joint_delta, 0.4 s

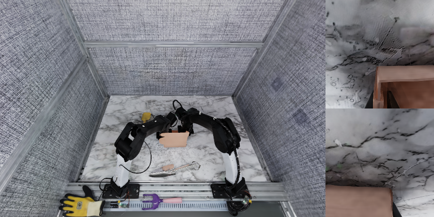R joints 32 124 93 -60 -5 29, 333 -76 15, -6 5 -100, 5 -100 -6, 22. L joints -38 117 82 -48 -2 -39, 319 59 16, 12 -4 -99, 1 -100 4, 13. Camera -124 72 881, 64 0 -77, 0 -100 0

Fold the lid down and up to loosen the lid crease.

R498503501499510498501 L519479540446542498501
